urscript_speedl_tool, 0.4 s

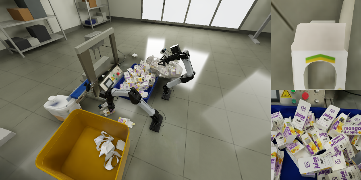R 262 577 1018, -76 53 37, 39 -7 92, 95. L -269 944 675, -14 98 -10, -51 1 86, 62. Camera 1017, 0 70 71, 100 0 0

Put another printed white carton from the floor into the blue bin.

speedl(in_tool([0.000, 0.000, 0.000, 0.00, 0.00, 0.00]), a=5) # right
rq_move(0) # right
speedl(in_tool([-0.005, 0.002, 0.029, 0.00, 0.00, 0.00]), a=5) # left
rq_move(88) # left
